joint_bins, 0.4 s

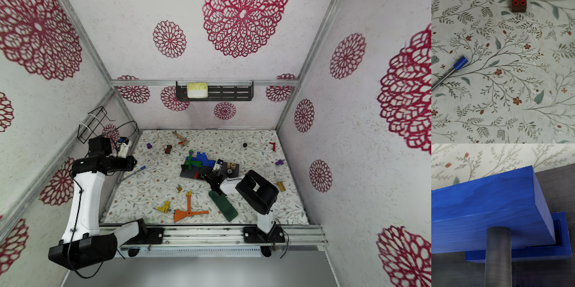R joints 48 107 47 14 29 57, 347 -40 39, 78 13 -62, -16 -91 -39, 16. L joints 15 66 78 -67 10 15, 275 344 271, 57 -4 -82, -7 -100 0, 24. Camera -118 -61 887, 64 -1 -77, -1 -100 0

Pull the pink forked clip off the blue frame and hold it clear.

123 128 111 168 110 142 0 128 128 128 128 128 128 70
